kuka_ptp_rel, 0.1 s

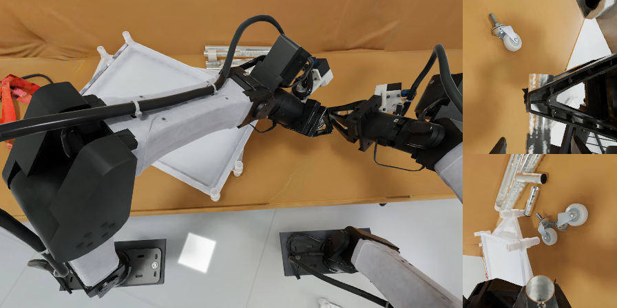R joints -24 67 40 -29 -44 36, 296 -250 138, 65 48 -59, -38 -47 -80, 18. L joints -49 117 87 -15 39 -22, 272 -215 132, -9 -83 -56, -64 -38 67, 52. Camera 50 0 556, 36 -4 -93, -5 -100 2

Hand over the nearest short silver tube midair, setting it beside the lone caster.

R: GRIP(0.0)
L: PTP_REL {A1 0.01, A2 0.06, A3 0.08, A4 0.03, A5 -0.04, A6 -0.02}
L: GRIP(51.7)
